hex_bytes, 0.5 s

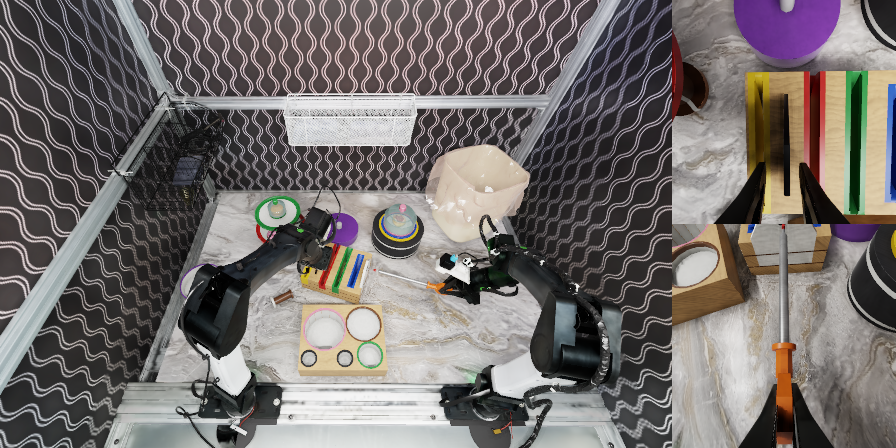R 297 776 395, -66 74 15, 31 8 95, 10. L -63 773 492, 11 92 37, 95 1 -31, 29. Camera 870, -1 77 63, 100 1 0

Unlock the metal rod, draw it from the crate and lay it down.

7178478DC7C3769768FFF8017FE71380A7FC7FCAC5
